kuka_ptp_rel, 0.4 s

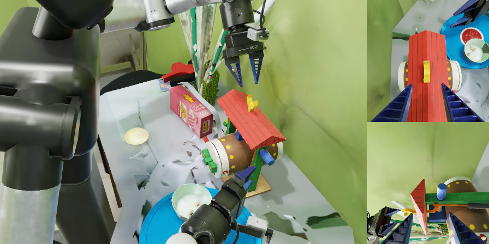R joints 6 -31 -1 -105 -126 34 -96, 429 -184 243, 82 57 0, 0 0 -100, 56. L joints -81 48 -35 -73 97 86 128, 486 44 376, 11 -61 -78, -99 -15 -1, 46. Camera 169 -611 851, 14 73 -67, 98 -19 0

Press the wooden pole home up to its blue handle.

R: PTP_REL {A1 -3.56, A2 -0.24, A3 0.59, A4 3.97, A5 -0.37, A6 2.27, A7 -0.32}
R: GRIP(13.4)
L: GRIP(45.8)
